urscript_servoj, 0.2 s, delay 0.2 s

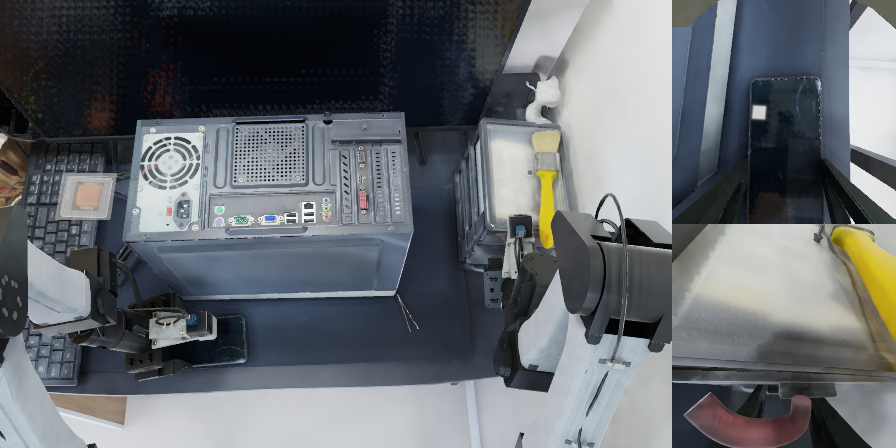R joints -8 127 16 75 5 -14, 336 -316 85, 78 -21 -59, -7 -97 24, 42. L joints 10 124 35 -5 30 97, 227 205 21, 2 -50 -87, -100 -6 1, 74. Camera 43 -28 952, 38 -1 -93, -2 -100 0
servoj([-0.1482, 2.2183, 0.2829, 1.3015, 0.0850, -0.2403]) # right
rq_move(139) # right
servoj([0.1748, 2.1686, 0.6133, -0.0886, 0.5163, 1.6961]) # left
rq_move(50) # left

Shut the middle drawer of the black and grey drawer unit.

servoj([-0.1482, 2.2182, 0.2832, 1.3015, 0.0788, -0.2433]) # right
rq_move(136) # right
servoj([0.1758, 2.1739, 0.6123, -0.0840, 0.5097, 1.6982]) # left
rq_move(75) # left
